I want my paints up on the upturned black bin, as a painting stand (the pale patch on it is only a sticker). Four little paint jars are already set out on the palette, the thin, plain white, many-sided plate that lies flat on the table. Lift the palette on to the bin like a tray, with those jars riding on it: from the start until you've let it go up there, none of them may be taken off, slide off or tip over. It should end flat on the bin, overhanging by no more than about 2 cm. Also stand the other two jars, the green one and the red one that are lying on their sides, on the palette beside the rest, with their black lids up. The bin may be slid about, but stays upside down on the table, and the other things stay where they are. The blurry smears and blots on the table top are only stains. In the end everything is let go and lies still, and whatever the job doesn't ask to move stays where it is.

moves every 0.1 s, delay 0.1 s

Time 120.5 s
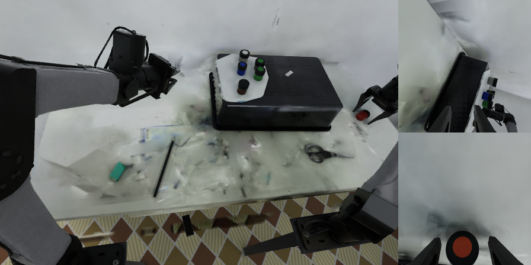C557 R655640360480597488550499414059 L492609372555550567532413538029

R500496500
R500497500
R500497500
R500497500
R500497500
R500497500
R501497501
R501496501
R501496501
R501496501
R501496501
R501496501
R501497501500500499495
R501496501500500499495
R501497501500500499490
R501497501500500499490
R500497500500500500490
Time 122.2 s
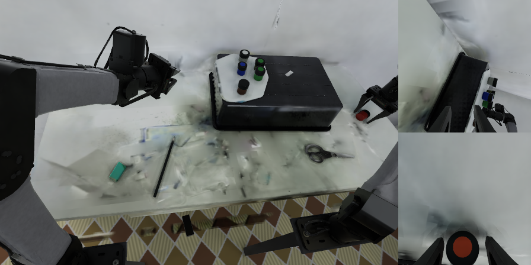C557 R655640360481597488550499414047 L492609372555550567532413538029

R500498500500500500490
R499499499500500500490
R499499498499500500490
R499499498499500500490
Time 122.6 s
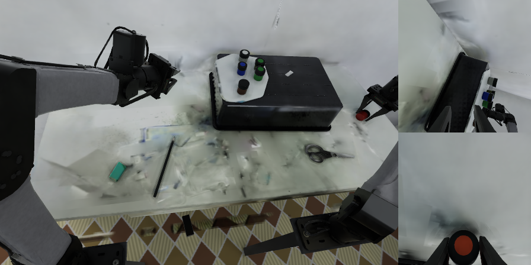C557 R655639361481598489550500413033 L492609372555550567532413538029

R498501498499500501490
R498501499499500501490
R499501499499500501495
R499501499499500500495
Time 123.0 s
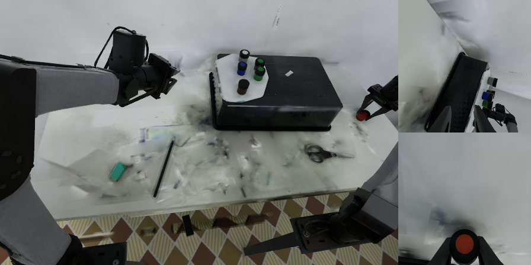C557 R655639360481597488550499414032 L492609372555550567532413538029

R497485499502498501495
R495469498505496503505
R490453498511490505500
R486443499516486506500
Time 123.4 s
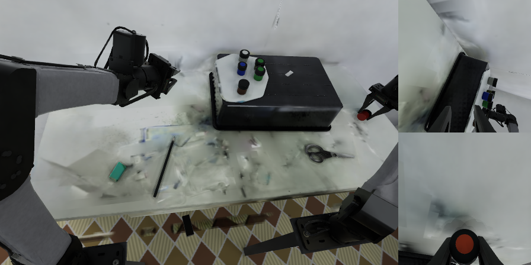C557 R654633360480597489553502415032 L492609372555550567532413538029

R483442498520484507500
R480449496521483507500
R477460495520482508500
R477466498520481508500
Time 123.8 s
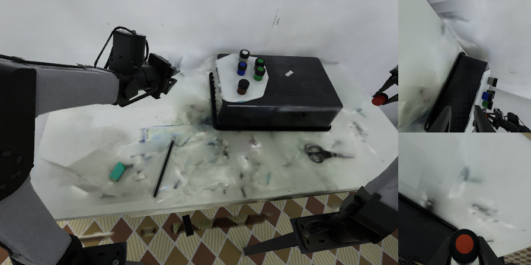C557 R650613359478597507565520427032 L492609372555550567532413538029

R475470502520479507500
R473471503520479507500
R469474503520478507500
R466476503519477507500
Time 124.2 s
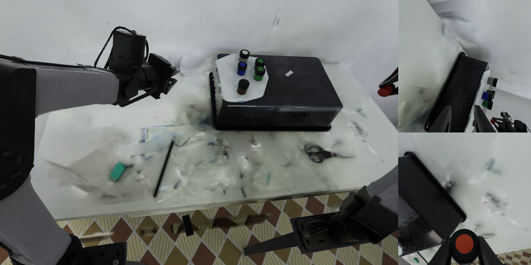C557 R643602358472594520576535445032 L492609372555550567532413538029

R463482504520477507500
R461486506520476506500
R459491507521476505500
R459492513523476503500
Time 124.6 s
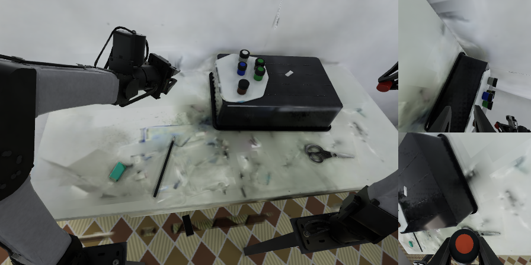C557 R633596356462589527583545467032 L492609372555550567532413538029

R459495515525476502500
R460496517526476501500
R461499517526476501500
R461499518526476501500
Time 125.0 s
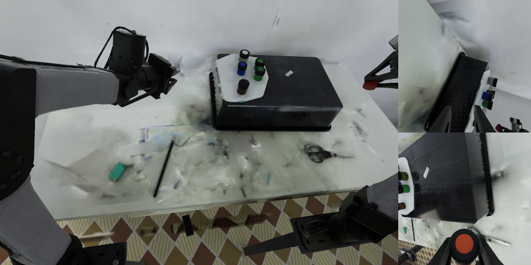C557 R621594356454583532587550494032 L492609372555550567532413538029

R461500518526476502500
R460500517526476502500
R460499516527476502500
R460498516527476502500
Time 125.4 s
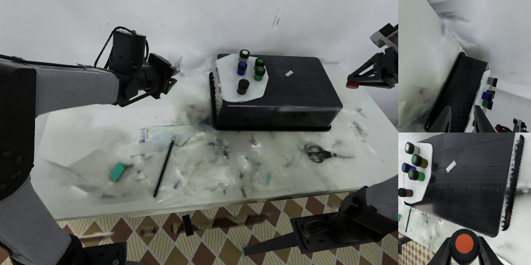C557 R609595357446577535584549522032 L492609372555550567532413538029

R460497515527477503500
R460497515527477504500
R459498514527477504500
R459497514527476504500
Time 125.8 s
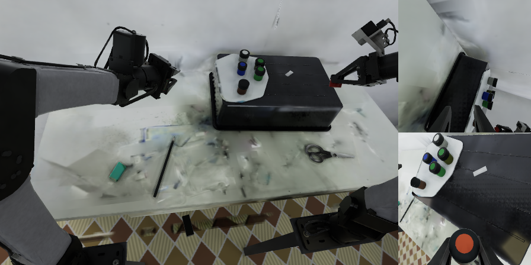C557 R597595357437570535576544548032 L492609372555550567532413538029

R459497513527476505500
R459496512527477505500
R459496510527477506500
R458495509527477507500
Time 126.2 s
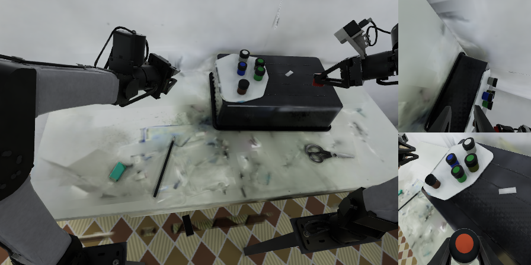C557 R585596359429562532562535570032 L492609372555550567532413538029

R459495509527477508500
R458495509527477508500
R464495510526480508500
R470495512524483508500
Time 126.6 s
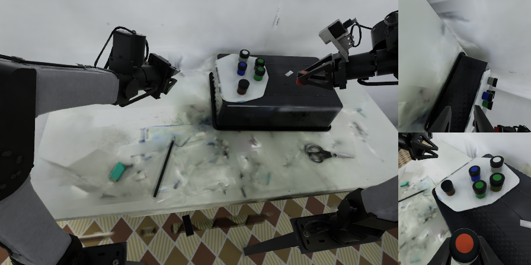C557 R574594359420553528544520587032 L492609372555550567532413538029

R475496514522486508500
R476497514521487507500
R468502520520488507500
R462507526519490507500
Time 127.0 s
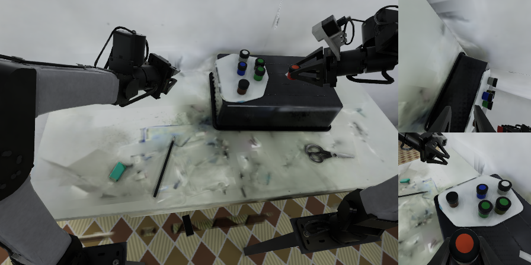C557 R568592362416547528534504594032 L492609372555550567532413538029

R466508525515492507500
R466516520510494507500
R465521513507494507500
R471520509504495507500
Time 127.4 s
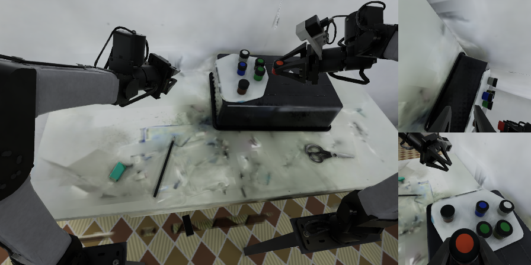C557 R558594366414542528527493596032 L492609372555550567532413538029

R476524506502495506500
R483526506502496505500
R483529502501496505500
R485529500498496504500
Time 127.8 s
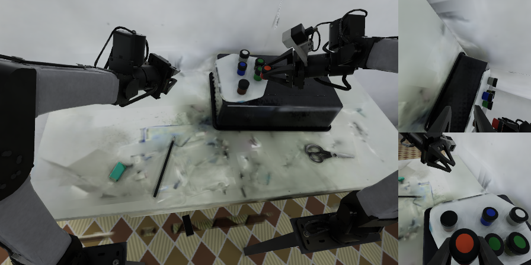C557 R552599366412540526525493597032 L492609372555550567532413538029

R488525499498497504500
R492522500498498504500
R493522499497498504500
R493521499497498503500
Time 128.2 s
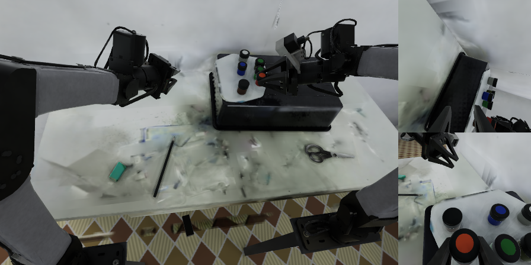C557 R551603365412541524524495597032 L492609372555550567532413538029

R493520499497497503500
R492521498497497503500
R492522498496497503500
R493520498497497503500
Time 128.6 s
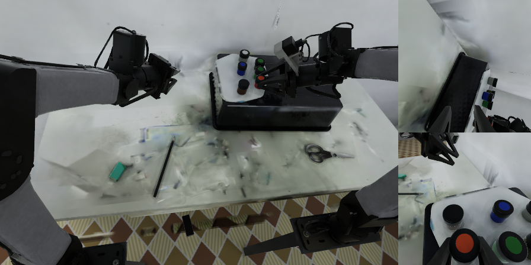C557 R551606364412541523524498597032 L492609372555550567532413538029

R493517499498497503500
R494514499499498503500
R494514499499498504500
R494514499499498504500
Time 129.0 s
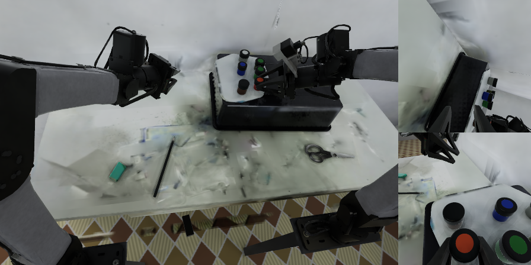C557 R551607364412542522524499597032 L492609372555550567532413538029

R493512500499498504500
R494509500500498503500
R495503500501498503500
R497502500
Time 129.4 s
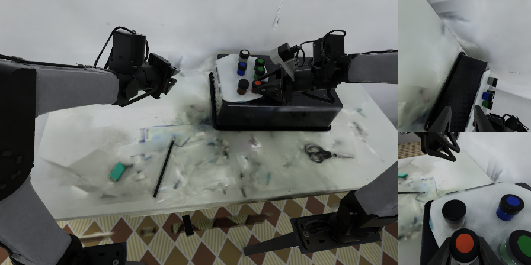C557 R549609364411540521523500597032 L492609372555550567532413538029

R499502500
R500502499
R500502499
R500502499
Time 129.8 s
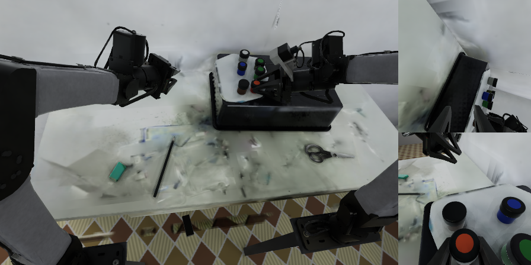C557 R549609364410538521522499598032 L492609372555550567532413538029

R501502499
R501502499
R500502499
R501502499
R501502499
R501502499
R500502499
R500502499
R500502499
hold
R500502499
hold
R500502500
R500503500
R501503500500500499517
R501503500500500499517
R500502501500500500511
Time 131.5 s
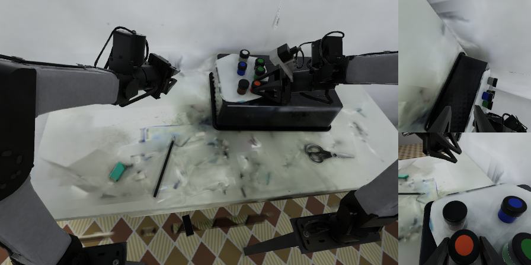C557 R549611363410540519522502597047 L492609372555550567532413538029

R500497503
R500494504504500500500
R500494504504500500500
R508482502504500500500
R515471500503500500500
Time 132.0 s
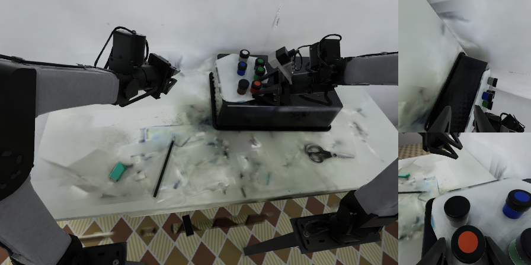C557 R549612363410540519522503597047 L492609372555550567532413538029

R525460496503499500500
R533448494505499500500
R536448487506498500500
R533455478504497501500
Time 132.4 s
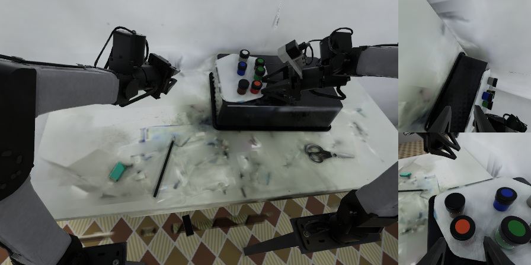C557 R558604364412543521523501597047 L492609372555550567532413538029

R520468478502496502500
R518473478501497503500
R516473480502497504500
R519470484504498504500
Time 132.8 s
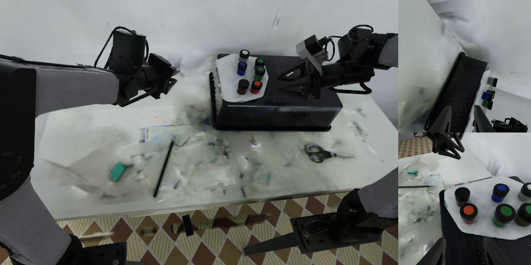C557 R564601358412544518521504598047 L492609372555550567532413538029

R514470488505499504500
R511471489505499504500
R509472489504499505500
R510471491505500505500
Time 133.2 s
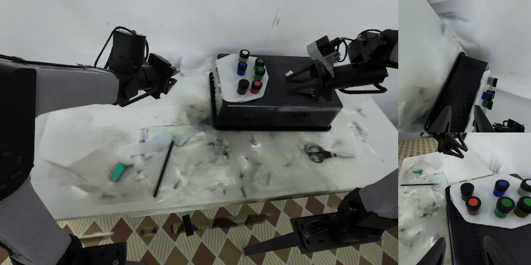C557 R569599355412544517520503598047 L492609372555550567532413538029

R509472492505501505500
R508473492504501505500
R508473492504501504500
R508473493504501504500
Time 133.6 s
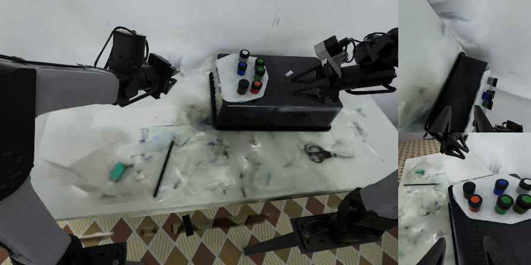C557 R571598354411543517521504598047 L492609372555550567532413538029

R506473494505501504500
R504475495505500504500
R502476496504500504500
R502476498504501504500
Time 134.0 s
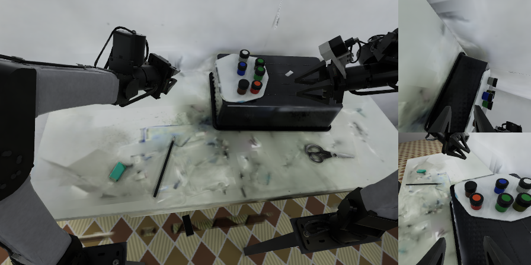C557 R572597352411543517520503598047 L492609372555550567532413538029

R502477499504501504500
R502478499504502504500
R501480499504501504500
R500486498502501503500
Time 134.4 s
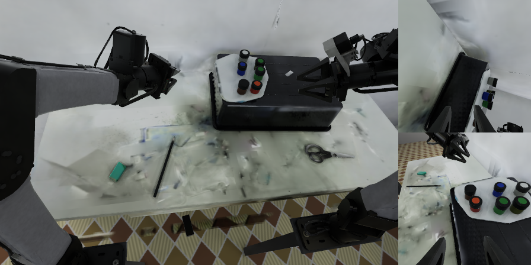C557 R573594352411541518521501598047 L492609372555550567532413538029

R500493499
hold
hold
R500502501
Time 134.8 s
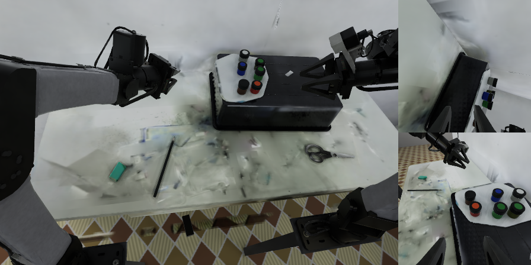C557 R573591352410539519521501598047 L492609372555550567532413538029

R500502501
R500502501
R500502501
R500502501
R500502501
R500502501
R500502501
R500502501
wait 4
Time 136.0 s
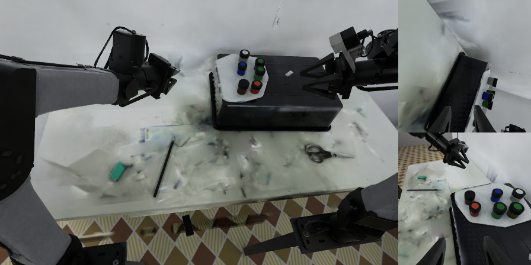C557 R573591352410539520521500598047 L492609372555550567532413538029

hold
hold
hold
hold
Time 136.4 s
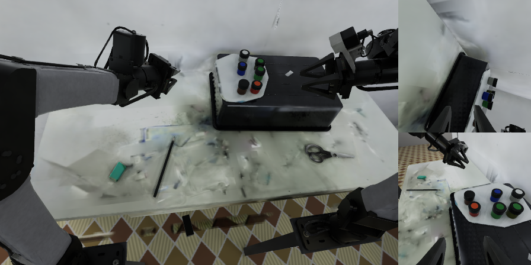C557 R573591352410539520521500598047 L492609372555550567532413538029

hold
hold
hold
hold
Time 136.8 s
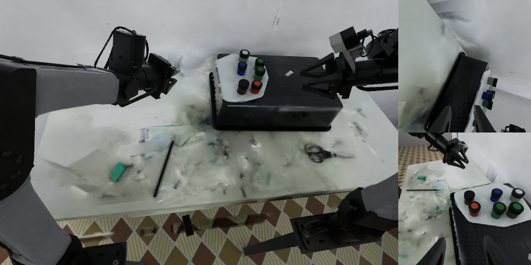C557 R573591352410539520522500598047 L492609372555550567532413538029

hold
hold
hold
hold
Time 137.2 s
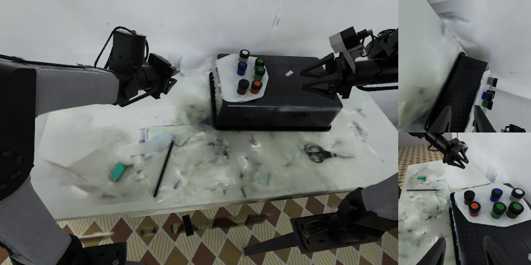C557 R573591352410539520522500598047 L492609372555550567532413538029

done
